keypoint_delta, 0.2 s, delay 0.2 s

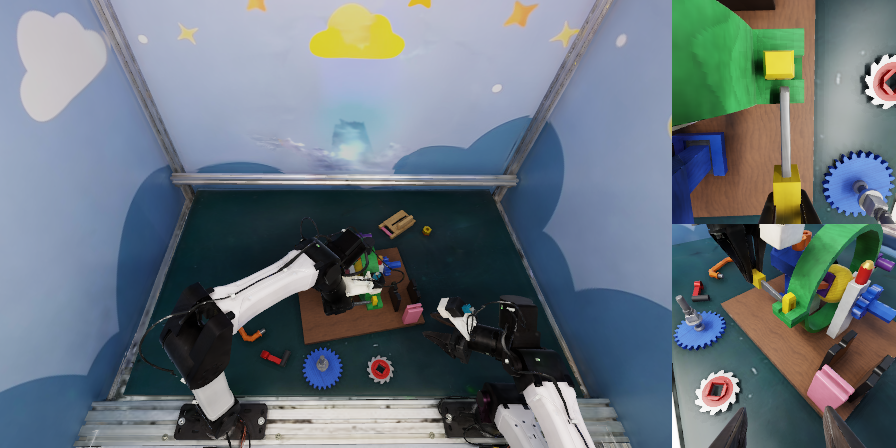R 235 729 302, -76 46 45, 50 -1 86, 49. L 30 755 365, 26 96 5, 18 0 -98, 14. Camera 879, 1 77 64, 100 -2 0

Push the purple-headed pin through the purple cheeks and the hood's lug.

R500500500498500496502500504 L505501504500500513504500486
